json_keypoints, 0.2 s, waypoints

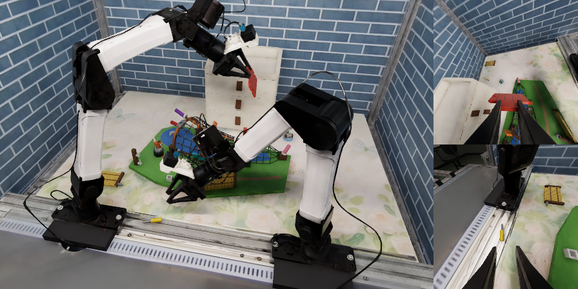R 64 80 83, -36 77 -53, 92 38 -8, 30. L 333 -78 346, 23 -78 -58, -95 -5 -31, 26. Camera -467 -153 704, 77 15 -62, 20 -98 0
{"right": {"points": [107.3, -11.7, 146.3, 41.1, 70.9, 84.6, 87.2, 89.7, 80.6]}, "left": {"points": [305.4, 16.3, 414.7, 311.5, -79.0, 338.5, 354.8, -76.7, 352.7]}}

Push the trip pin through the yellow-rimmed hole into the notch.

{"right": {"points": [102.9, -7.4, 115.7, 35.8, 77.3, 57.9, 80.3, 98.5, 58.3]}, "left": {"points": [305.6, 16.1, 414.9, 323.8, -78.5, 342.7, 342.8, -77.5, 349.0]}}
